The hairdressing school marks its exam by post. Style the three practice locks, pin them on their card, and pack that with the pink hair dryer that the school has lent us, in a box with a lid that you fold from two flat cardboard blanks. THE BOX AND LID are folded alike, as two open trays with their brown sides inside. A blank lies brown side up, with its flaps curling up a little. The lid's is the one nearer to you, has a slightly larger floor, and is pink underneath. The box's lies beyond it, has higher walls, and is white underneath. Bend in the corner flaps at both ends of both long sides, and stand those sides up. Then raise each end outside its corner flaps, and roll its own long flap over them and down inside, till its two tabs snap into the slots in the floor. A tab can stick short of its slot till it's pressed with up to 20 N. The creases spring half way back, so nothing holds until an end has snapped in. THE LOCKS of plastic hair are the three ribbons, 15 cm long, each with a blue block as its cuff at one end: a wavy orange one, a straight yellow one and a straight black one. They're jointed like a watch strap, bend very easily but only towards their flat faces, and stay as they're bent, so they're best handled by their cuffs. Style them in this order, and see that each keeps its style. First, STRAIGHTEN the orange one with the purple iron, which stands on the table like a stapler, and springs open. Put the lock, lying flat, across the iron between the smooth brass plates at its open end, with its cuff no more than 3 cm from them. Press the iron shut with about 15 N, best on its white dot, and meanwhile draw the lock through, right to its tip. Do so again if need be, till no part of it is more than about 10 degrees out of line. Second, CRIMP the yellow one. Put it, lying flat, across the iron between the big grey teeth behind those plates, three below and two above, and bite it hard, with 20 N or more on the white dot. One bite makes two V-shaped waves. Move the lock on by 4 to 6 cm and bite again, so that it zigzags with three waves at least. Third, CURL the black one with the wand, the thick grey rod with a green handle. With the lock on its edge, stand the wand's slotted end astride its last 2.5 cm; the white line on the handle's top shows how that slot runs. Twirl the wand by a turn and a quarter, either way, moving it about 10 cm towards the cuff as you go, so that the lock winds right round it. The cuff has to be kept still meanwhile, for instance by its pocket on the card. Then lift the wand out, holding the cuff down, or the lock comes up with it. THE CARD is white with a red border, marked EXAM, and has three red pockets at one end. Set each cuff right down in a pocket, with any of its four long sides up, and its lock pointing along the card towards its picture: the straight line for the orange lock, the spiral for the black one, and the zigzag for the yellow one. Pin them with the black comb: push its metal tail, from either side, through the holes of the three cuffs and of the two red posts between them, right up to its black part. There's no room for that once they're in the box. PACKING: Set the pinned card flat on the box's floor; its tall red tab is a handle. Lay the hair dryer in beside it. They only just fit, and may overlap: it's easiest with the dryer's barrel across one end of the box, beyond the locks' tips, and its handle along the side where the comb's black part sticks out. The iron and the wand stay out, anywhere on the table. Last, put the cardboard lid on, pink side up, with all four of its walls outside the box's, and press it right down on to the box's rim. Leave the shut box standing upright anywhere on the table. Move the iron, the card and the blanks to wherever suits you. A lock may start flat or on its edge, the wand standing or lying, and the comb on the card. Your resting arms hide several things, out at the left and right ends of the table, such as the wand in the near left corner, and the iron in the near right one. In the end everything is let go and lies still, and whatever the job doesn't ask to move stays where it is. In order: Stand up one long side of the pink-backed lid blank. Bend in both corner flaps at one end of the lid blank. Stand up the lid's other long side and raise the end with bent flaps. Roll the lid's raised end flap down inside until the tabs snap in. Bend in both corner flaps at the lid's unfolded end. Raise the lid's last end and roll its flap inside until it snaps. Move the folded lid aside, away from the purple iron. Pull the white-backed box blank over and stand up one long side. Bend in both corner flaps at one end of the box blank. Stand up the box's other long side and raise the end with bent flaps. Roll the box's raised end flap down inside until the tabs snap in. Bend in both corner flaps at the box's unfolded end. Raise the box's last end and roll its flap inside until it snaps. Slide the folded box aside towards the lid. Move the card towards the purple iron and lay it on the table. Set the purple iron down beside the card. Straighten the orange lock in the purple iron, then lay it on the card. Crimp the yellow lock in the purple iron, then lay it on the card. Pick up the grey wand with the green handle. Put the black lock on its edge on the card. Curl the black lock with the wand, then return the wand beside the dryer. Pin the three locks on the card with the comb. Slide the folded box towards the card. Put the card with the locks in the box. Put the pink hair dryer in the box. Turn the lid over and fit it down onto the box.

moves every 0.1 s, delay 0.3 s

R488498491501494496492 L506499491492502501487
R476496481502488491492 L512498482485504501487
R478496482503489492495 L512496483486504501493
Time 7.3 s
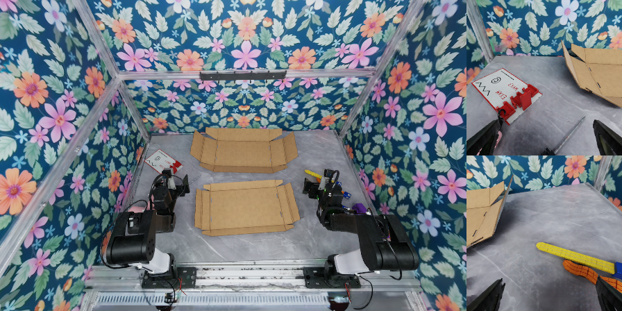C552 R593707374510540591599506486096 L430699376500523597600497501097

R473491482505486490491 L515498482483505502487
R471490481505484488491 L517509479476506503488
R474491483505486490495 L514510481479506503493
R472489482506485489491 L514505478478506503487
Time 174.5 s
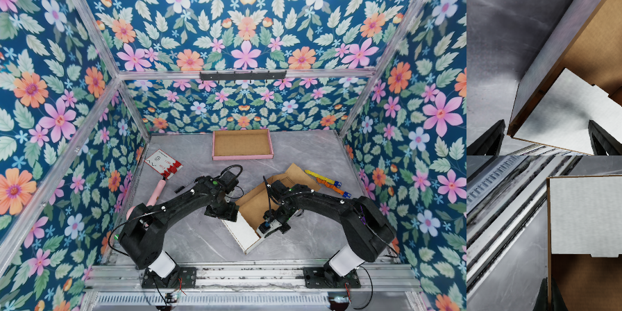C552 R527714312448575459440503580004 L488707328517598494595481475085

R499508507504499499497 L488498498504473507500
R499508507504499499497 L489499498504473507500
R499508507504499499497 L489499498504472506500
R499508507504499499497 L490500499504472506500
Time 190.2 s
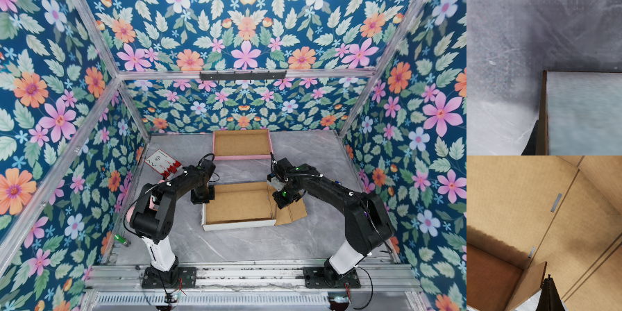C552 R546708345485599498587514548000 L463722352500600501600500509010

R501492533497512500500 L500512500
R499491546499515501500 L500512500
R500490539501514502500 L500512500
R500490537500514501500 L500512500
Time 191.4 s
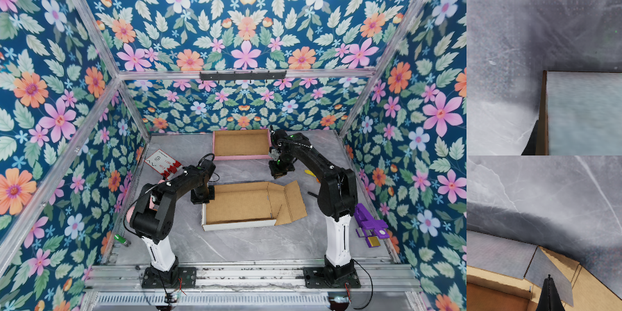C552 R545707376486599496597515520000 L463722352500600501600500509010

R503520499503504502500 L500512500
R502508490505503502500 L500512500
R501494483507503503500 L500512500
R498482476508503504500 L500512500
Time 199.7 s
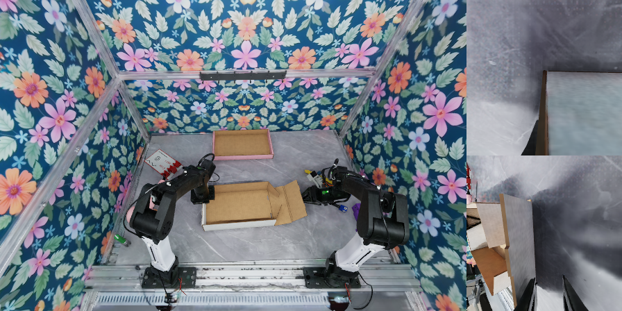C552 R570714352430570514571570503031 L463722352500600501600500509010

R486485497501501500506 L500512500
R487485497 L500512500
R486486497500501500509 L500512500
R485487497500501499507 L500512500
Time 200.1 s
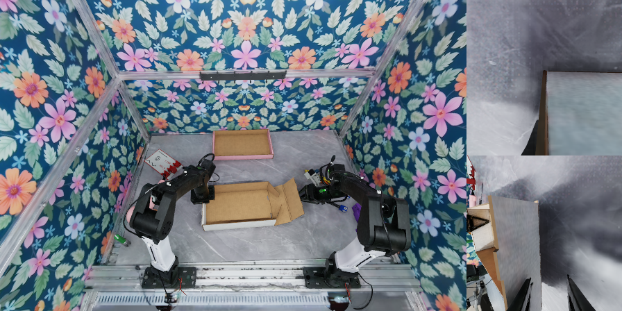C552 R565709352430570515571570503040 L463722352500600501600500509010

R484489498501501499513 L500512500
R483489499501501499509 L500512500
R484491499502501499512 L500512500
R484493500502502498507 L500512500
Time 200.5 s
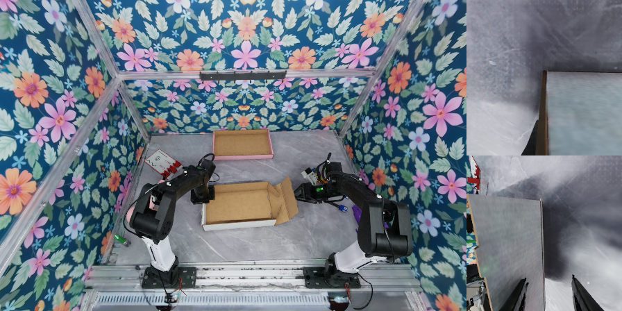C552 R561706351429570514570571503052 L463722352500600501600500509010

R484496500502502498506 L500512500
R484500500502502498500 L500512500
R485503500502502497500 L500512500
R485504500502502497500 L500512500
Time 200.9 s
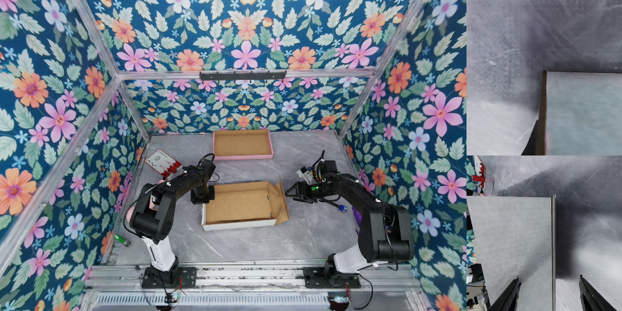C552 R554703351428569513569572503064 L463722352500600501600500509010

R485503501503502497505 L500512500
R485502502504503497505 L500512500
R486503503504503497500 L500512500
R486504504504503497500 L500512500
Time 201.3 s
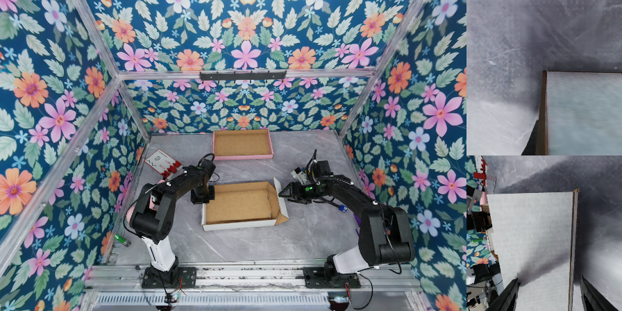C552 R548703349428569512569572502068 L463722352500600501600500509010

R486505504504503497500 L500512500
R482508503504501498500 L500512500
R479511501504500499500 L500512500
R478515499502500498500 L500512500
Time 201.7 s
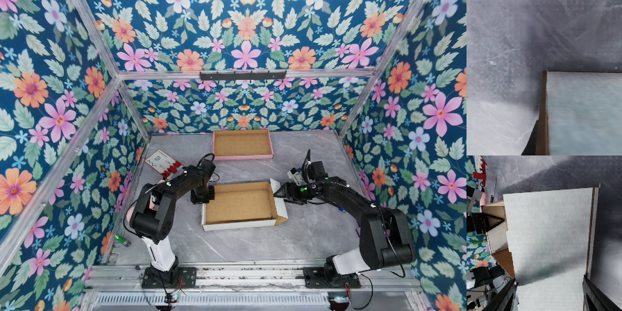C552 R544703350430570514570571501069 L462722353500600501600500510010

R480521498501500496500 L501512500
R483528498500501495500 L501512500
R489534498499503491500 L501512500
R494539498497504488500 L501512500
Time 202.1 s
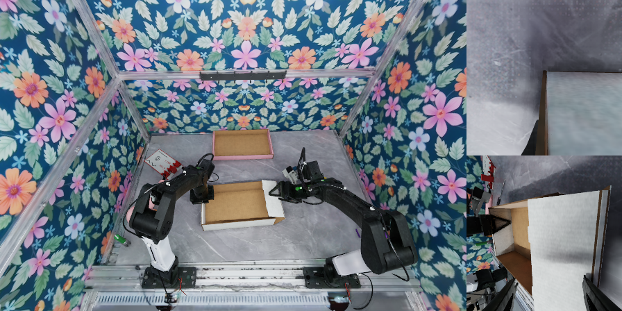C552 R536700350426566515567574507069 L462722353500600501599500510010

R501542496496506480500 L501512500
R506545495495507473500 L501512500
R513549494495508467488 L501512500
R518552493494508463488 L501512500
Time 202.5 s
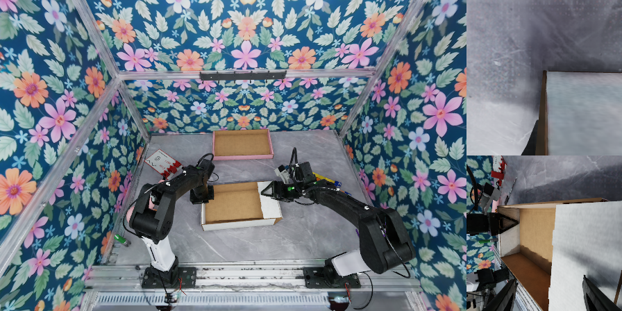C552 R529700352427566518568572513069 L462722353500600501599500510010

R525554491494508461483 L501512500
R529556490493508460489 L501512500
R533558488493508460484 L501512500
R536560487493508459490 L501512500
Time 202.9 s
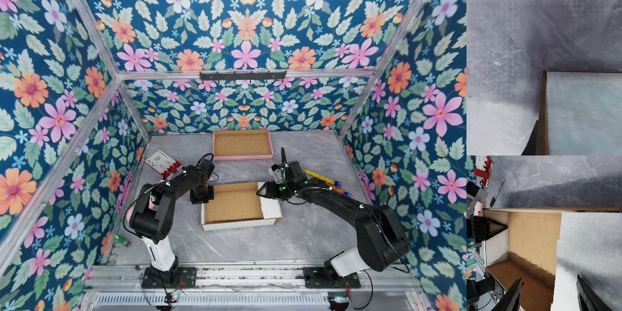C552 R526703353440577522580559514053 L462722353500600501599500510010

R537557485492507465495 L501512500
R539558483491507466492 L501512500
R541560482490507466492 L501512500
R540559481489507469500 L501512500
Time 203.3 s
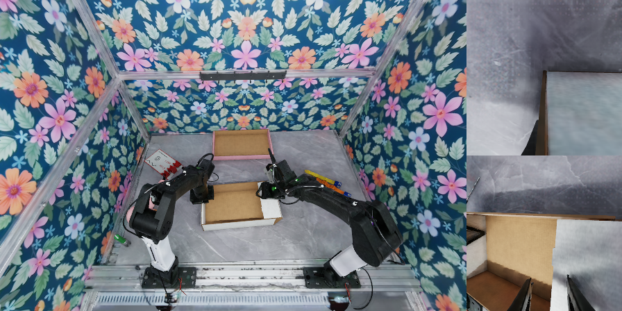C552 R525705355456586527590541514037 L462722353500600501599500510010

R540559481489507470500 L501512500
R540556480489506473493 L501512500
R542559480489506471493 L501512500
R541558479488506473500 L501512500
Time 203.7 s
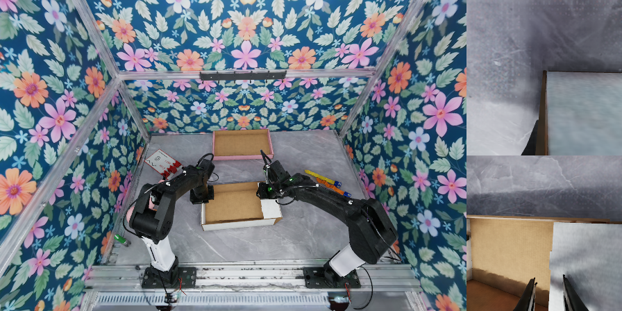C552 R526706355466589530594532513029 L462722353500600501599500510010

R540557479488505475500 L501512500
R540557478487505477500 L501512500
R539556477486505478500 L501512500
R539556477486505478500 L501512500
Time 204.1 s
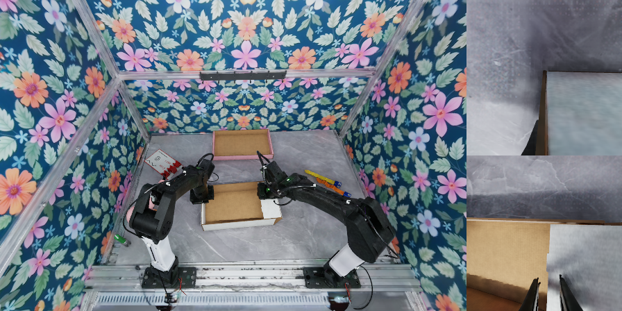C552 R526706356471590532596526512022 L462722353500600501599500510010

R539556477486505478500 L501512500
R539556477486505478500 L501512500
R539556477487505478500 L501512500
R539556477487505478500 L501512500
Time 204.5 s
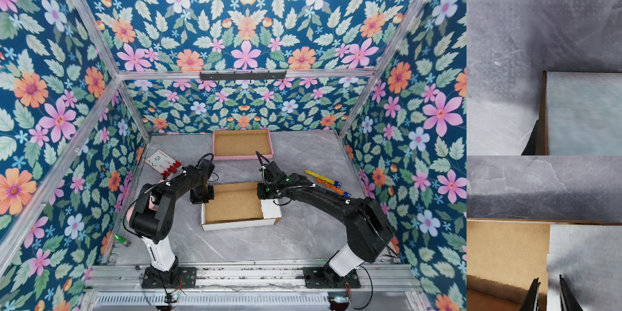C552 R526706356472590532596526512022 L462722353500600501599500510010

R539556477487505478500 L501512500
R539556477486505478500 L501512500
R539556477486505479500 L501512500
R539556477486505479500 L501512500
R500500500500500500500 L501512500
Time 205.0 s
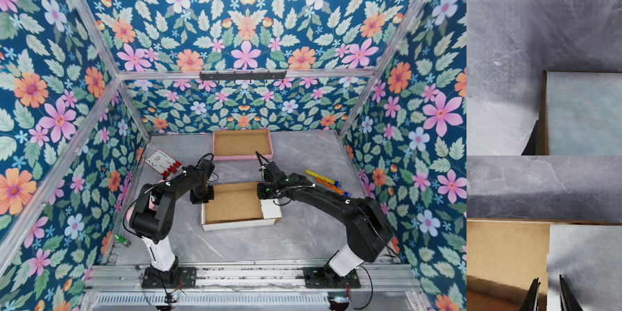C552 R526707356472591532596525512022 L462722353500600501599500510010

L501512500
R502506499 L501512500
R504507499 L501512500
R504507499 L501512500
R505500499 L501512500
R506492499 L501512500
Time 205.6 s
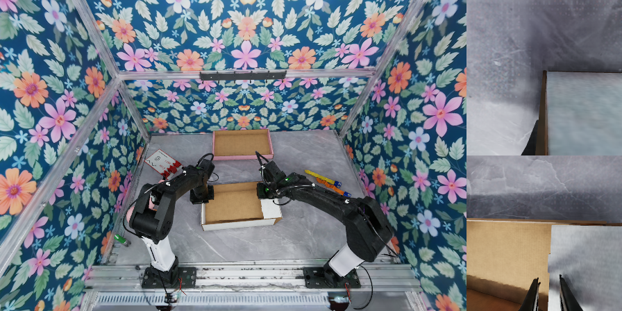C552 R526706356472591531596526512022 L462722353500600501599500510010

R508486499 L501512500
R509480500 L501512500
R516474500499502499500 L501512500
R522468498498502499500 L501512500
R528464496497502500500 L501512500
R532462493497501501500 L501512500
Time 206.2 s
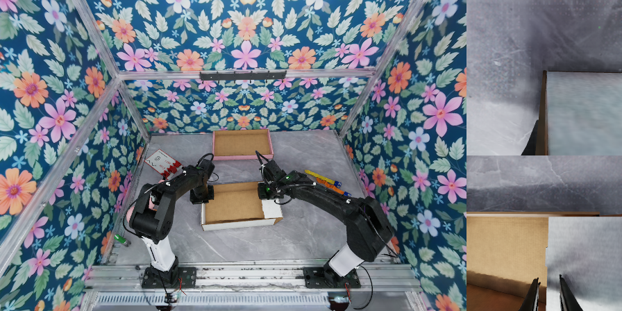C552 R529705354475594525597523509022 L462722353500600501599500510010

R533465492497500504500 L501512500
R534470492497499506500 L501512500
R534475495499498512500 L501512500
R532479497500496516500 L501512500
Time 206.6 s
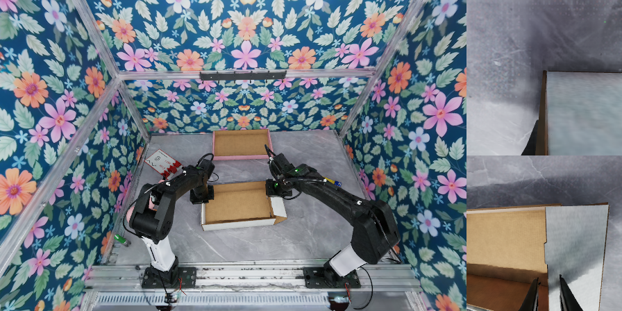C552 R540698352476595518597524502022 L462722353500600501599500510010

R532484498502496521500 L501512500
R531489497502494523500 L501512500
R527493498503493525500 L501512500
R524493499505493526500 L501512500
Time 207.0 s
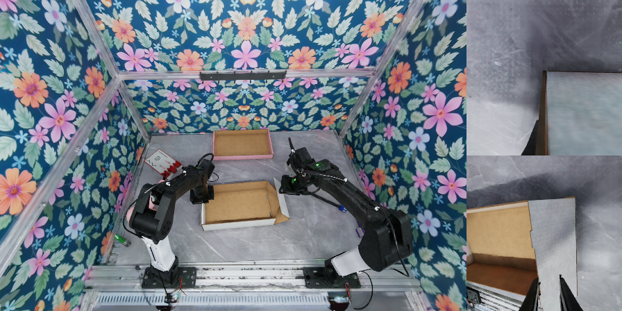C552 R553694351462591515592539496022 L462722353500600501599500510010

R518500499506492525506 L501512500
R515507498506492524506 L501512500
R509515498505492521505 L501512500
R505517499506493517500 L501512500
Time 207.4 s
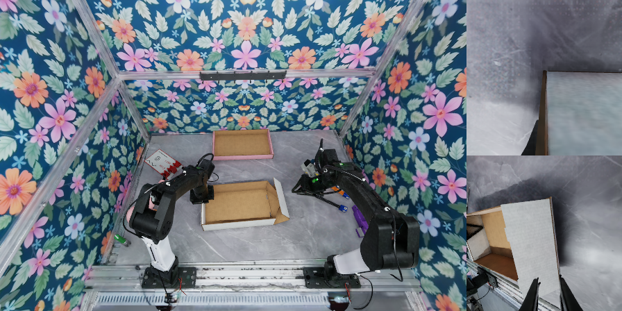C552 R564695352442580515580559494026 L462722353500600501599500510010

R502514502508494514500 L501512500
R499505503509495509500 L501512500
R500504504509496508500 L501512500
R500504504508497506500 L501512500
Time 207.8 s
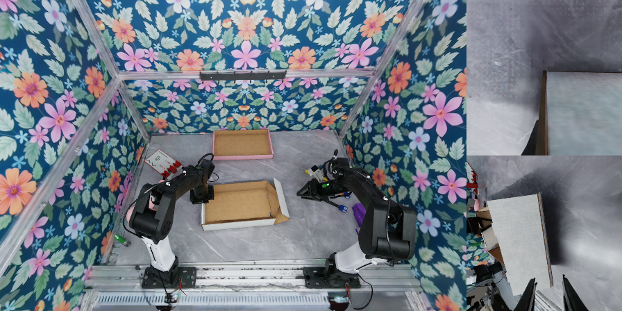C552 R567702350429570512570572494029 L462722353500600501599500510010

R502507503506498506500 L501512500
R502507502505498505500 L501512500
R502506502505498505500 L501512500
R502505502505498505500 L501512500
